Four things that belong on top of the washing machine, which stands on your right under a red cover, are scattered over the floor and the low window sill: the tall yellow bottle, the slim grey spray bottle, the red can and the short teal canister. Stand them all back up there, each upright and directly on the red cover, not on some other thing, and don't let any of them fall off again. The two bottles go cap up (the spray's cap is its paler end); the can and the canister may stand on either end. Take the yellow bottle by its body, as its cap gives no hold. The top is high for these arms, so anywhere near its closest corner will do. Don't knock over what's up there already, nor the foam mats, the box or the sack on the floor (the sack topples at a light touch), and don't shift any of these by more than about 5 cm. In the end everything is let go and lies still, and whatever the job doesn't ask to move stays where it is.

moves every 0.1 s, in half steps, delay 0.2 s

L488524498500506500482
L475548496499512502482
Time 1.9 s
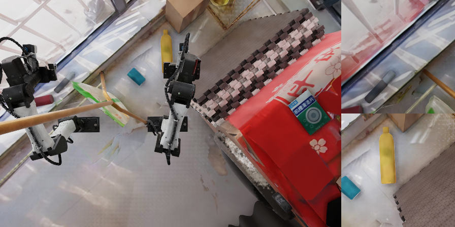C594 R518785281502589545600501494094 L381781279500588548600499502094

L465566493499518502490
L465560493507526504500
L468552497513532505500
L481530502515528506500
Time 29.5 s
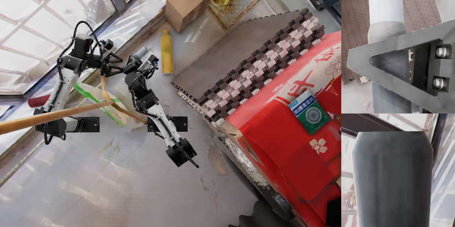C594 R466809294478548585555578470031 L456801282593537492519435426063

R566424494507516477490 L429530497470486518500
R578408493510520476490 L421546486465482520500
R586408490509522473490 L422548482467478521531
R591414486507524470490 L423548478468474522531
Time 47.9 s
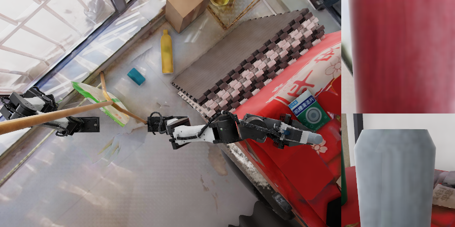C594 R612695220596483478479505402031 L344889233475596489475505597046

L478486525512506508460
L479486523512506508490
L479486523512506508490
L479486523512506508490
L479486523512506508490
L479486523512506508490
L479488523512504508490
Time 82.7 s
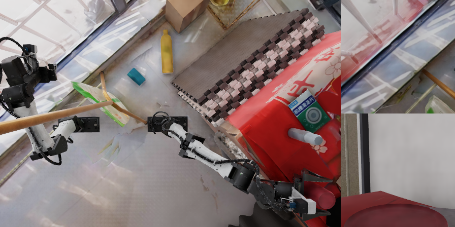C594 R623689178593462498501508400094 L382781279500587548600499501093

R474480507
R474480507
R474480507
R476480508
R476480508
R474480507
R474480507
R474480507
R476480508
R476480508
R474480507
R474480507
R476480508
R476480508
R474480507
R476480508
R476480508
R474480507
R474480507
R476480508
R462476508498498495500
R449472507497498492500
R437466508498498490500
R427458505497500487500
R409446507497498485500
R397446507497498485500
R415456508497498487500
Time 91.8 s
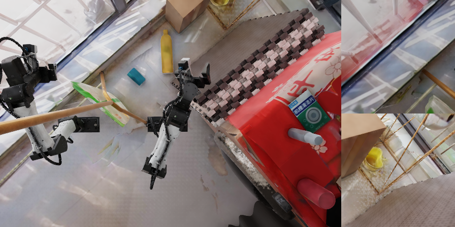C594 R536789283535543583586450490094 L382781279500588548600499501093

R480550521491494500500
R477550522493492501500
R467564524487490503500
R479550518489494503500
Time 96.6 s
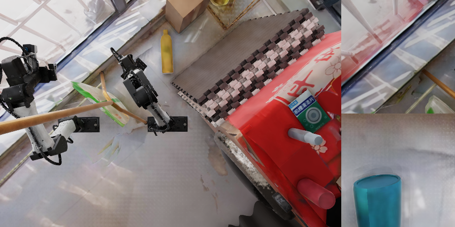C594 R459895284488597521573494568094 L382781279500588548600499501093

R479526489487500504500
R479526489487500504500
R485522485487500503500
R492520485487500503500
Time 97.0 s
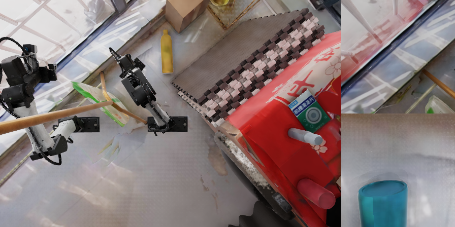C594 R456897284486597520573496569094 L382781279500588548600499501093

R494516486490500502500
R495514488490500502500
R495514488490500502500
R496514487490500502500
R496514487490500502500
R496514487490500502500
R496514487490500502500
R496516487488500501500
R497514489490502502500
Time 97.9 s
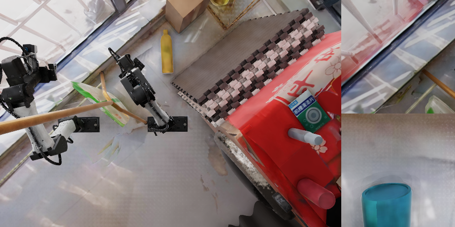C594 R455898284486597519572497569094 L382781279500588548600499501093

R498508490493502501500
R501504489494502499500
R501506489494500499500
R501506489494500499500
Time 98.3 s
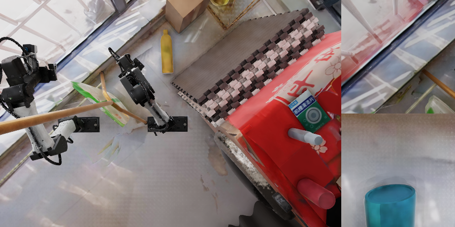C594 R455899283485597518573499569094 L382781279500588548600499501093

R502504492494500499500
R503504490494500499500
R503504490494500499500
R503506490494500499500
R503504490494500499500
R503504490494500499500
R503506490494500499500
R502504492494500499500
R504504493494500499500
R504504493494500499500
R505506491494500499500
R499526488493502496500
R497546485493504496500
R496572482492504498500
R497578485494504499500
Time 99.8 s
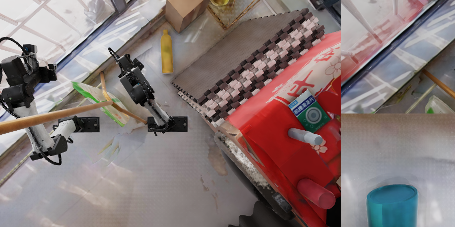C594 R454900282485597517573500569094 L382781279500588548600499501093

R497558496
R493548505
R489538512
R490540511
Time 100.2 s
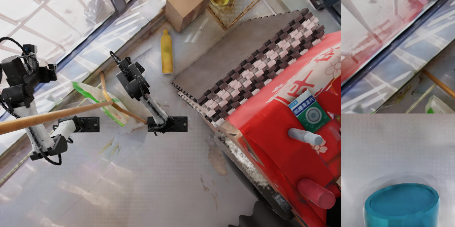C594 R455912279487598512573501568094 L382781279500588548600499501093

R496534503
R497528501
R497524501
R496524503
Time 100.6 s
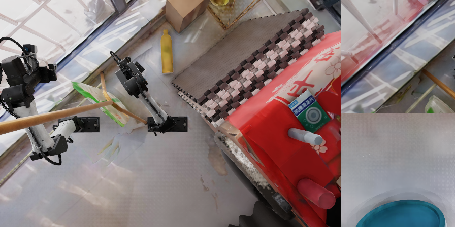C594 R454917280486598514574501568094 L382781279500588548600499501093

R498524499
R499520497
R500520496
R499520497
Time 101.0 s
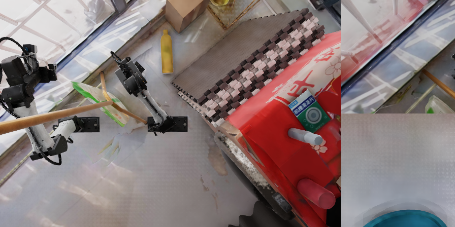C594 R454920280486598514574501568094 L382781279500588548600499501093

R499518497
R500512496
R500508496
R500506496
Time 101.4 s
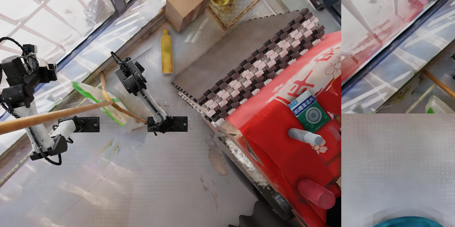C594 R454922280486598515574501568094 L382781279500588548600499501093

R502506496
R502506496
R502506496
R503506495
R502506496
R503506495
R503506495
R504506493
R503506495
R504506493
R503506495
R504506493
R504506493
R503506495
R504506493
R504506493
R504506493
R504506493
R504506493
R503506495
R502504496
hold
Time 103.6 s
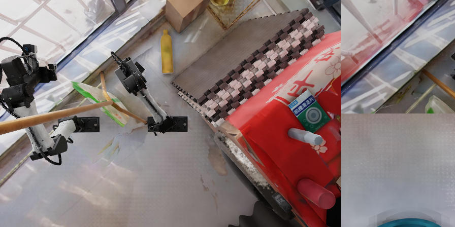C594 R454923280486598515574501568094 L382781279500588548600499501093

hold
hold
R501500498498500499460
R501500498498500499460
R502500496498500499460
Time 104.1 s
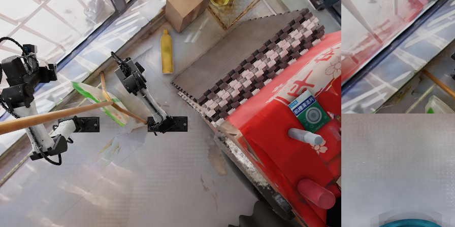C594 R454923280485598514574501567094 L382781279500588548600499501093

R503500495498500499460
R502500496498500499460
R503500495498500499460
R503500495
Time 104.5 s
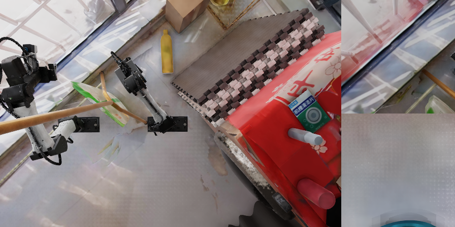C594 R453923281485598514574501567059 L382781279500588548600499501093

R503500495
R503500495
R502500496
R503500495
R503500495
R503500495
R503500495
R502500496
R503500495
R502500496
R502500496
R502500496
R502500496
R502500496
R502500496
hold
R501472498
R501442498
R509398500502502496490
R511354513506504497490
R517328536517510498490
R531328545525514495490
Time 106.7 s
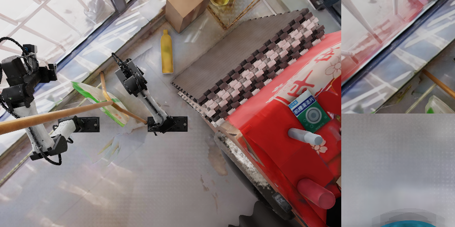C594 R456918277488599510574502567059 L382781279500588548600499501093

R557340538526518489490
R582354529525522482490
R596358527524526479490
R598354528529528479490
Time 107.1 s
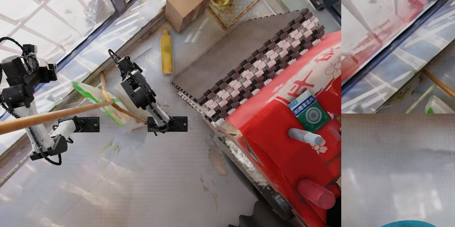C594 R457893281486597520576497564059 L382781279500588548600499501093

R598352528532528478490
R602352526533528479490
R606356521532528478490
R611358517533528476490
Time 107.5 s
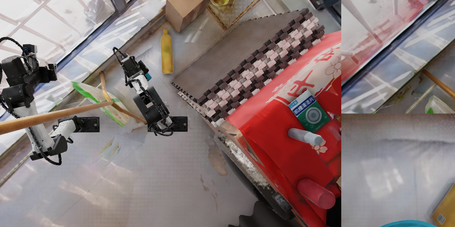C594 R467872284495595532582486555059 L382781279500588548600499501093

R611358512533528476490
R611358508533528476490
R612356506535528475490
R611350508537528476490
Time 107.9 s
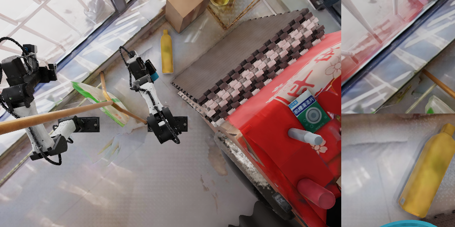C594 R479852286504590544587475542059 L382781279500588548600499501093

R583382514531522480490
R581372517532520481490
R584358516537520481490
R572374517534518482490
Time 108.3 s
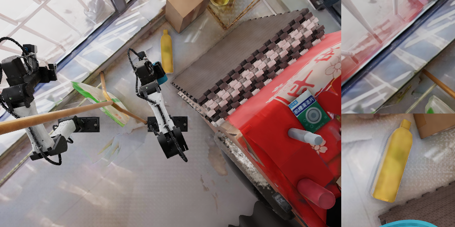C594 R491837285515584552589466530059 L382781279500588548600499501093

R578354515540520483490
R583348509540522480490
R573372506534520482490
R580354503540522480490
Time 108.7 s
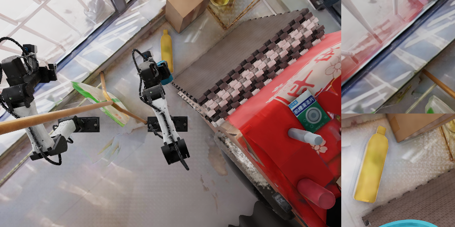C594 R498826285521579557589461522059 L382781279500588548600499501093

R584346498541522478490
R575368498536520483490
R580350494541522481490
R583340487542524479490
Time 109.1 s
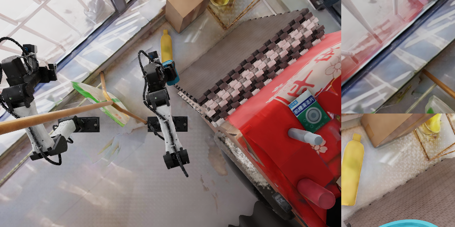C594 R506813285528573562589455512059 L382781279500588548600499501093

R571362489537522481490
R576346483541524481490
R582338477542526479490
R572360479539524482490
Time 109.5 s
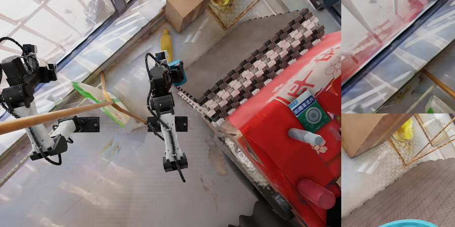C594 R515797284537563568587451499059 L382781279500588548600499501093

R576344472544526480490
R577336464545526478490
R570356469539524482490
R573338463544528480490
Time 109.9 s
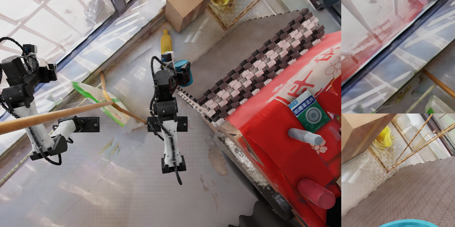C594 R522784283544555571584448488059 L382781279500588548600499501093

R572330456545528478490
R563354461540526480490
R569342454542528479490
R570338451543530477490
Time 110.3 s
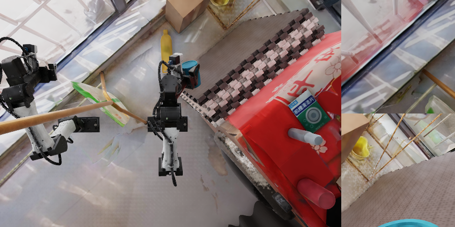C594 R530769280553545572581446475059 L382781279500588548600499501093

R561356457540526480490
R558344453542526479490
R562336451543528477490
R554354456541524478490
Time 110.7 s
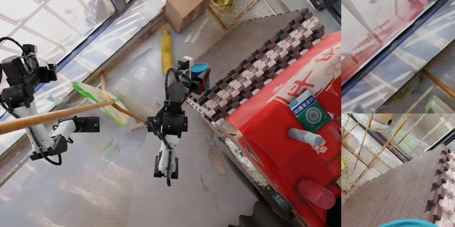C594 R538754276561535571575446462059 L382781279500588548600499501093

R552342448546524476490
R549332444549524476490
R541344451546520476490
R542328445550522474490
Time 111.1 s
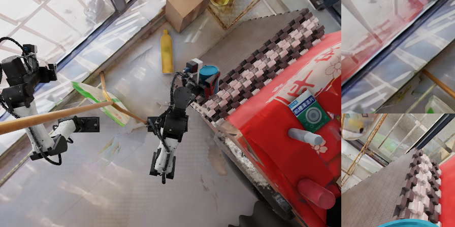C594 R546742273570526566567446450059 L382781279500588548600499501093

R543324439551522470490
R535344446547520475490
R533334436550520469490
R517366446542514475490
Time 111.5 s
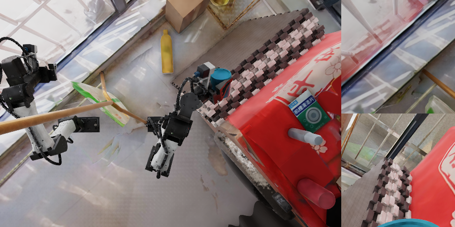C594 R553729269577516561559448438059 L382781279500588548600499501093

R527342435548520468490
R513366444542514472490
R522342428549520467490
R508364437542514470490
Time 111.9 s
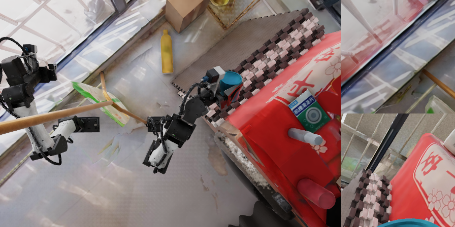C594 R560716265584506554550453428059 L382781279500588548600499501093

R516340421548520464490
R503366434542514467490
R511350413548520464490
R514342399554522461490
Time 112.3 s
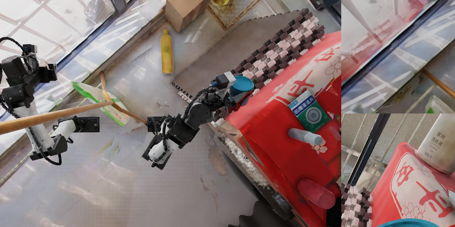C594 R567705260588496547541457419059 L382781279500588548600499501093

R507356409549520462490
R493370409546516463490
R482382412542514463490
R487376394543518461490
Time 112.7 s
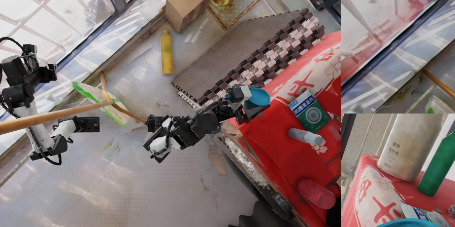C594 R575694251593485534528466410059 L382781279500588548600499501093

R479386410537514463490
R471390413536512460490
R470398410534512461490
R473396396535518459490
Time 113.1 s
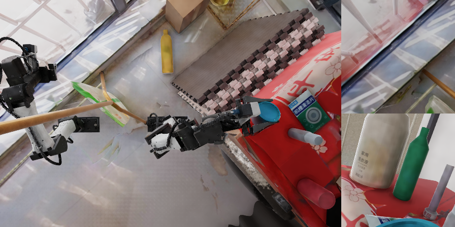C594 R580688241595478523517474405059 L382781279500588548600499501093

R464400418530514459490
R459402427527510457490
R460404421527512457490
R467400399528518454490
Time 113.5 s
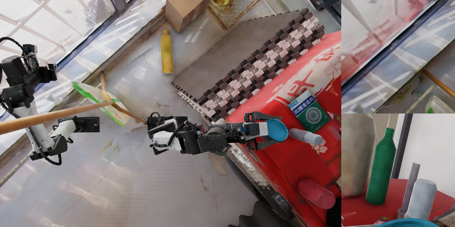C594 R585684228596474510506484401059 L382781279500588548600499501093

R459406427522512457490
R463414436518508457490
R468416436516508456490
R476420420516514456490
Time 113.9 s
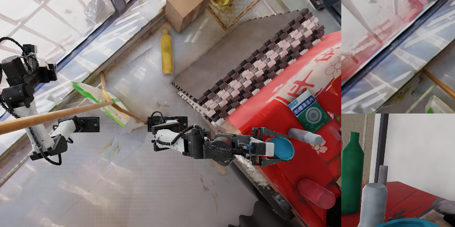C594 R589681215595470498496495400059 L382781279500588548600499501093

R473424439512512459490
R494440463507506465490
R504448479502502470490
R507452481500502473490
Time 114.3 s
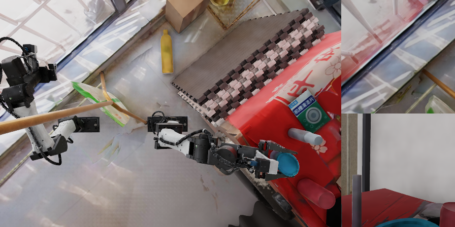C594 R593679204593465489489503401059 L382781279500588548600499501093

R503452481500504473490
R488446485499504472490
R472434488496504469490
R463428490495506466490
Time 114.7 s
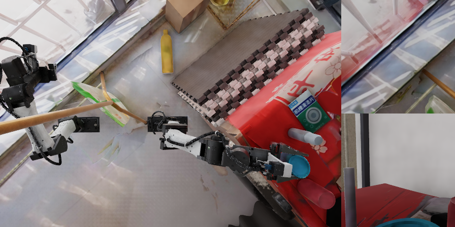C594 R603683202595469488490506401059 L382781279500588548600499501093

R460424490495506466490
R458424490495506466490
R458424490495506466490
R455424490495506466490
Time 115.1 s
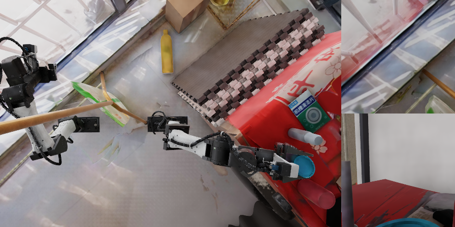C594 R606686202595471489490506401059 L382781279500588548600499501093

R455422490495506466490
R451420490496506464490
R446418492496506464490
R441416492496506464490
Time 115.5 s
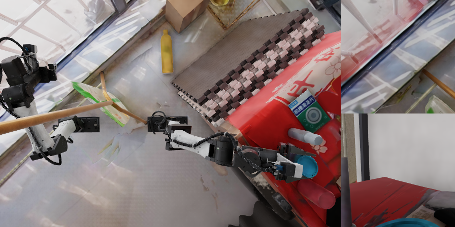C594 R610687201596473489490506401059 L382781279500588548600499501093

R441416492496506464490
R439416491496506464490
R441418492496506464490
R441418492496506464490
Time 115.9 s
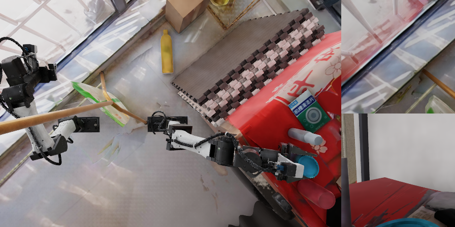C594 R610687201595472489490506401059 L382781279500588548600499501093

R441418492496506464490
R441420492496506464490
R441418492496506464490
R441420492495506466490
R441420492495506466490
R441420492495506466490
R441420492495506466490
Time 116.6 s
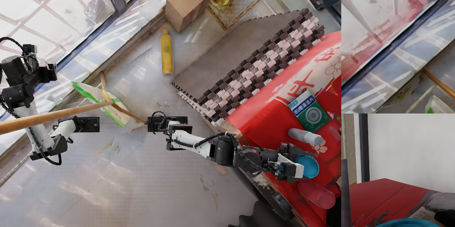C594 R610687201595472489490506401059 L382781279500588548600499501093

R441420492495506466490
R441420492495506466490
R445424494495506466490
R451432495495504470490
R460448499497504476490
R462456499497504480490
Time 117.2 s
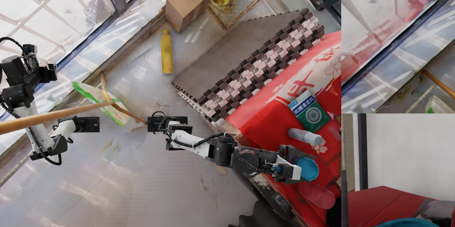C594 R608683200593467488489506401059 L382781279500588548600499501093

R466460500498502483490
R466464500498502483490
R466464500497502485490
R468464501497502485490
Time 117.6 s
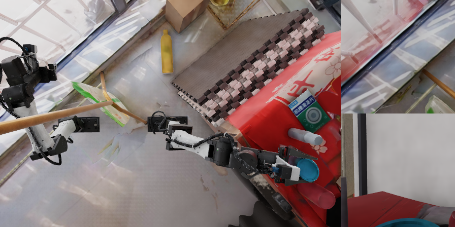C594 R607681200593464488489506401059 L382781279500588548600499501093

R468466501498502486490
R468466501498502486490
R468466501498502486490
R463466501498502486490
R460466499497504487490
R458472499498504490490
R456478498498504495490
R465488498499504497490
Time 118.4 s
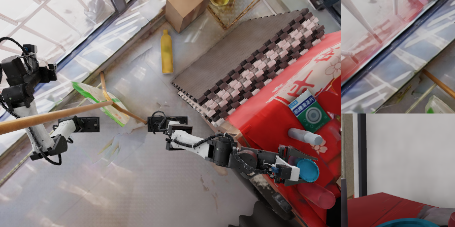C594 R607681200592464487489506401059 L382781279500588548600499501093

R472496497499504502490
R479504498500504504490
R484510496501504507490
R487512495501504507490
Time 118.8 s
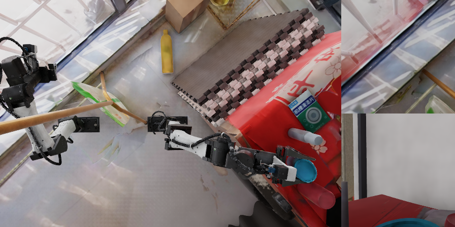C594 R604679200592463487489506401059 L382781279500588548600499501093

R486512497501504507490
R486512497501504507490
R486512497500502509490
R488514496500502509490
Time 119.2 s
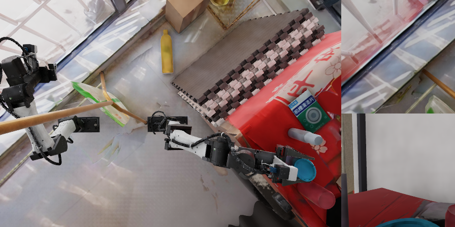C594 R605682200593466487488506401059 L382781279500588548600499501093

R488514496500502509490
R493514496501504507490
R492514498501502507490
R492514498501502507490
